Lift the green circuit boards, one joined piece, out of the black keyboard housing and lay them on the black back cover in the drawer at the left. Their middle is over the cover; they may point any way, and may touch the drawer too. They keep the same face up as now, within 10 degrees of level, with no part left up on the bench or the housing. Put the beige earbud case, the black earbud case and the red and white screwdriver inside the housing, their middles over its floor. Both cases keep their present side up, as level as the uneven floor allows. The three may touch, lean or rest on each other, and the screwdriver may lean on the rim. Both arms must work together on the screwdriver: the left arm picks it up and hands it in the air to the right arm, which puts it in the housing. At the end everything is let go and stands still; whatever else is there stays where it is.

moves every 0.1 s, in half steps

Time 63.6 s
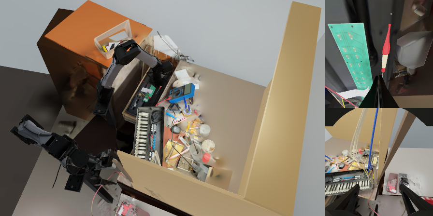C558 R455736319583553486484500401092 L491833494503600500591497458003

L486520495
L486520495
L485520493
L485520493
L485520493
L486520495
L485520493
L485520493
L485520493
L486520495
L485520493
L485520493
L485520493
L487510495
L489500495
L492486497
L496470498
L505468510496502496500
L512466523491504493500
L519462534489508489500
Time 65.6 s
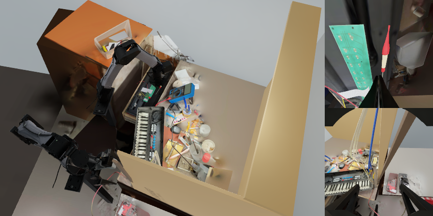C558 R455736319583553486484500401092 L492832496504600500590496457003

L528462542486510483500
L526472540485512485500
L523482530485512489500
L524490522485512493500
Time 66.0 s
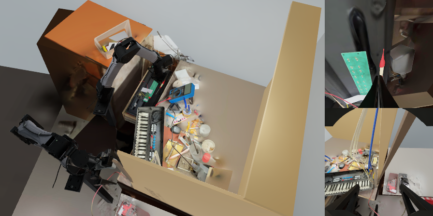C558 R455736319583553486484500401092 L496830503510599497589489456003

L524490520487510495500
L524490522490508497500
L520490522492506497500
L514488517492504499500
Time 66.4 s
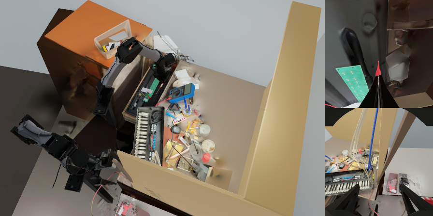C558 R455736319583553486484500401092 L500832506511599496588488454003

L509486511492504499500
L505484506492504499500
L500482504492504499500
L498482502492502499500
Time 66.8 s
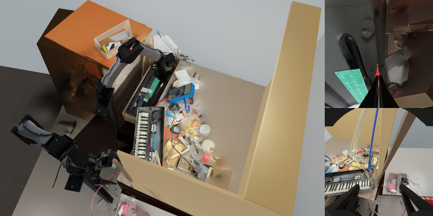C558 R455736319583553486484500401092 L501832507511599495588488454003

L500482504492502497500
L500482504494502497500
L500482504494502497500
L500484502494502497500
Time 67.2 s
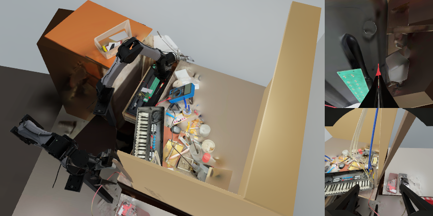C558 R455736319583553486484500401092 L501832508511599494588487454003

L502486500
L502490498
L504492498
L502494500
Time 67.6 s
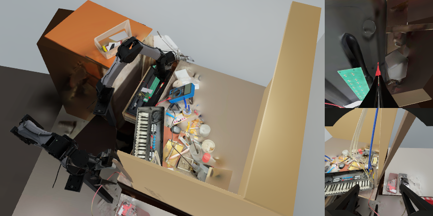C558 R455736319583553486484500401092 L501831507512599491587486453003

L502494502
L504494502
L504494502
L502494502
L502494502
L502494502
L502494502
L504494502
L502494502
L502498502
L502500502
L504504502
L504508504
L504512504
L504516504
L504518504
L504520504
L504520504
L504520504
L506520501
L506520501
L506520499
L504520498
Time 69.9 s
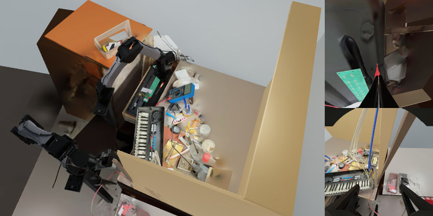C558 R455736319583553486484500401092 L502831508513599492587485453003

L504518496
L504516496
L506514497
L508512497
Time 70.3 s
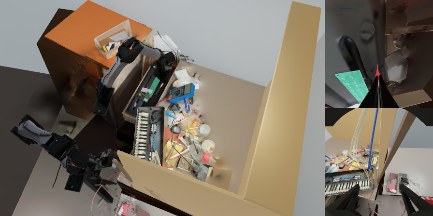C558 R455736319583553486484500401092 L502832508513599492587485453003

L510510497
L508510495
L505512493
L503512494
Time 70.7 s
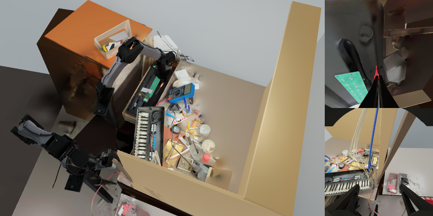C558 R455736319583553486484500401092 L502832508513599492587485453003

L503512494
L503510494
L504504496
L500504496
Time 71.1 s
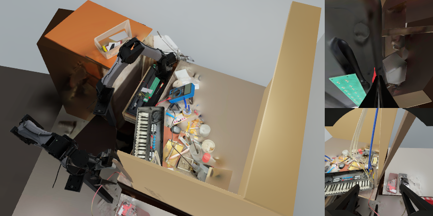C558 R455736319583553486484500401092 L503833507512599491587485453003

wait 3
L498496500
L498494500
L500488500
L502482500
L502478504
